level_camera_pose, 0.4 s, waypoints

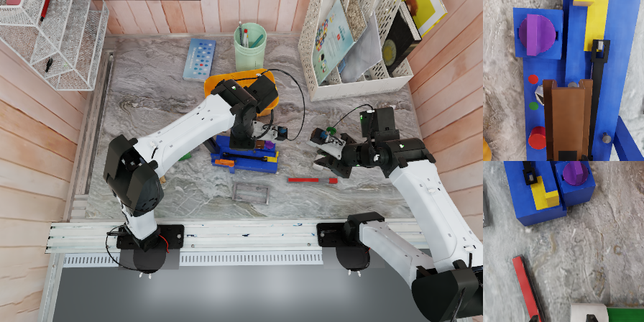R 215 681 227, -52 82 23, 39 -1 92, 29. L 8 688 278, 11 99 2, -8 3 -100, 15. Camera 808, -1 95 30, 100 1 0
R554670307448582523539499592029 L502672320511599502492503400015

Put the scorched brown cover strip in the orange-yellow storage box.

L499662353520594527526521406009
